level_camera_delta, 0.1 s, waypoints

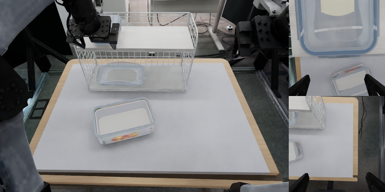R 248 251 343, 0 89 46, 100 -1 2, 95. L -143 320 488, 2 93 37, 100 1 -7, 93. Camera 556, -1 75 66, 100 1 0

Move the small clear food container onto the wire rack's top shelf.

R500500500 L500451475518498498501
